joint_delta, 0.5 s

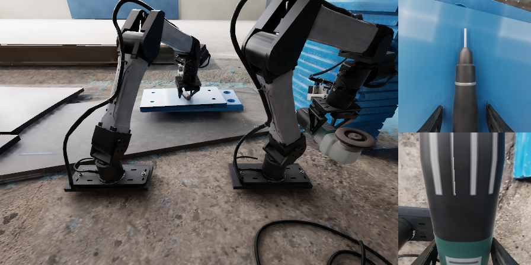R joints -72 64 52 -75 -8 -77, 72 -384 123, 15 -1 -99, 9 -100 3, 59. L joints -31 125 102 -50 -21 -48, 451 33 73, 43 17 -89, 35 -94 -1, 51. Camera -420 2 427, 84 -3 -54, -3 -100 2

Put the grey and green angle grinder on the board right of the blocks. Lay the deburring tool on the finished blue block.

R701550498555501721460 L497491543446501503501
